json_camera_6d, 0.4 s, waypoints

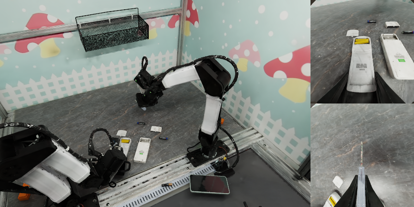R -72 9 1049, -37 40 84, 89 -10 44, 14. L -160 247 887, 13 -8 99, 99 11 -12, 52. Camera 759, -1 -78 -63
{"right": {"position": [-0.072, 0.009, 1.049], "rotation": [-0.259, -0.912, 0.319, 0.891, -0.098, 0.443], "gripper": 0.014}, "left": {"position": [-0.160, 0.247, 0.887], "rotation": [0.097, -0.991, -0.090, 0.987, 0.108, -0.121], "gripper": 0.052}}

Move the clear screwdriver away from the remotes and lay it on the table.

{"right": {"position": [-0.071, -0.016, 1.143], "rotation": [-0.293, -0.956, 0.030, 0.901, -0.266, 0.342], "gripper": 0.000}, "left": {"position": [-0.160, 0.246, 0.887], "rotation": [0.096, -0.991, -0.091, 0.987, 0.106, -0.121], "gripper": 0.012}}
